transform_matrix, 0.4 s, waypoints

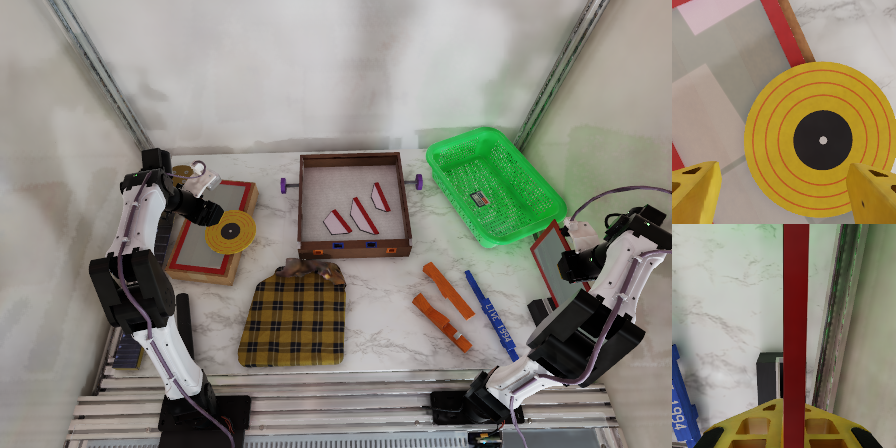R 260 -522 167, 23 2 -97, 13 -99 1, 1. L 464 332 147, 37 -32 -87, -57 -82 6, 60. Camera -104 1 986, 52 0 -85, -2 -100 -1
right matrix: 0.965 0.130 0.227 0.260 0.129 -0.991 0.021 -0.522 0.228 0.009 -0.974 0.167; gripper: 0.001
left matrix: 0.738 -0.566 0.367 0.464 -0.473 -0.823 -0.316 0.332 0.481 0.059 -0.875 0.147; gripper: 0.060

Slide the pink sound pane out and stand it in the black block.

right matrix: 0.966 0.139 0.220 0.261 0.138 -0.990 0.020 -0.520 0.221 0.011 -0.975 0.155; gripper: 0.000
left matrix: 0.738 -0.566 0.368 0.464 -0.473 -0.823 -0.315 0.332 0.481 0.058 -0.875 0.147
